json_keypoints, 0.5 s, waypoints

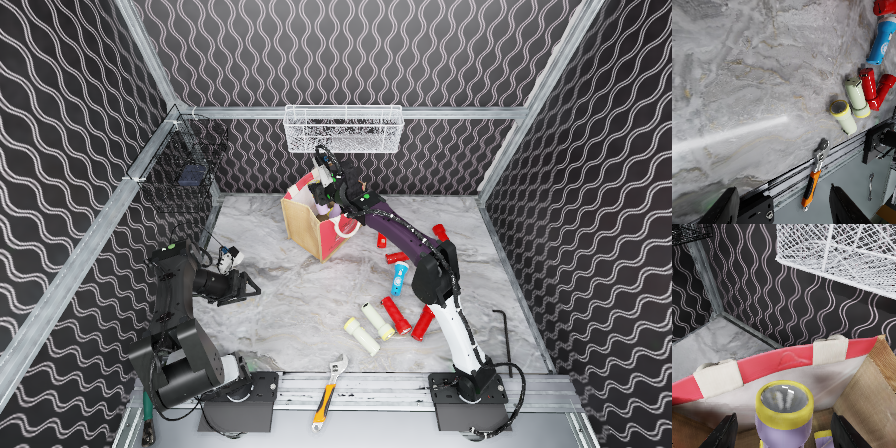R 543 110 267, 75 55 -37, 59 -81 0, 60. L 199 286 179, 14 -60 -79, 0 -80 60, 59. Camera -130 48 891, 63 0 -78, 1 -100 0
{"right": {"points": [453.4, 44.2, 311.5, 520.0, 142.0, 266.7, 566.9, 77.4, 266.9]}, "left": {"points": [182.1, 358.1, 273.8, 198.7, 255.0, 202.7, 198.4, 318.0, 155.1]}}

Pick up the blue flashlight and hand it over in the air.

{"right": {"points": [450.3, 41.6, 319.3, 516.9, 139.0, 273.9, 563.5, 75.0, 274.1]}, "left": {"points": [182.2, 358.2, 273.7, 198.7, 254.7, 203.0, 198.3, 318.2, 154.9]}}
